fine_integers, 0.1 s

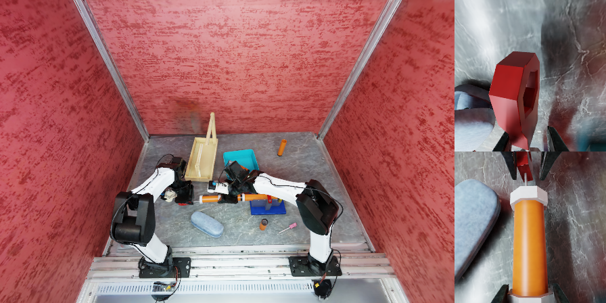R 268 84 84, -1 62 -78, 100 2 0, 36. L 267 221 67, -7 -30 -95, 100 0 -7, 30. Camera -116 51 888, 64 0 -77, -1 -100 0
26848,8396,8405,-18180,-18479,-6365,3587,26701,22083,6660,20686,20984,-3960,3010

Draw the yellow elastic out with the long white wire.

26855,8395,8395,-18194,-18484,-6379,0,26864,22308,6655,20590,20816,-3789,2958
